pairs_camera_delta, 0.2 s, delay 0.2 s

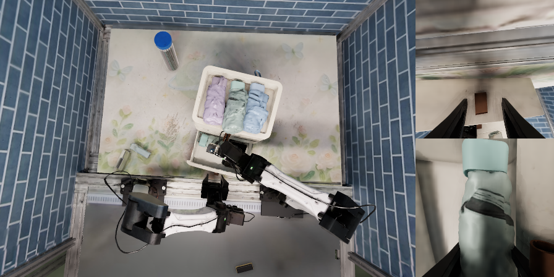R 88 45 857, -23 -25 94, 29 -94 -18, 56. L 29 165 855, 3 -56 83, -99 -11 -3, 56. Camera 926, -1 -11 -99

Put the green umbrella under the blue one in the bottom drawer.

R: position x=+8 y=+6 z=+27 rotation rx=-2.2 ry=+1.3 rz=-0.7 grip=-41 | L: position x=+0 y=+0 z=+0 grip=+1
